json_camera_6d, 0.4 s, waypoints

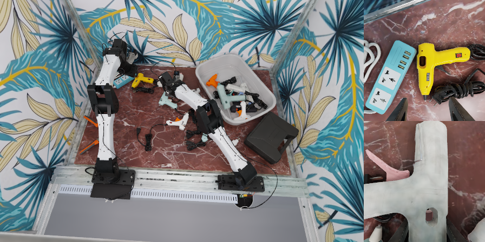R -35 -181 1167, 9 -15 98, 99 13 -7, 40. L -289 -277 1113, 13 12 98, 94 31 -16, 50. Camera 951, 0 -48 -88
{"right": {"position": [-0.035, -0.181, 1.167], "rotation": [0.115, -0.981, -0.159, 0.989, 0.128, -0.073], "gripper": 0.040}, "left": {"position": [-0.289, -0.277, 1.113], "rotation": [0.325, -0.943, 0.074, 0.937, 0.310, -0.163], "gripper": 0.050}}

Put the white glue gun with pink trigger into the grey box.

{"right": {"position": [-0.029, -0.202, 1.123], "rotation": [0.122, -0.974, -0.191, 0.989, 0.135, -0.059], "gripper": 0.000}, "left": {"position": [-0.289, -0.277, 1.113], "rotation": [0.325, -0.943, 0.076, 0.937, 0.310, -0.164], "gripper": 0.049}}
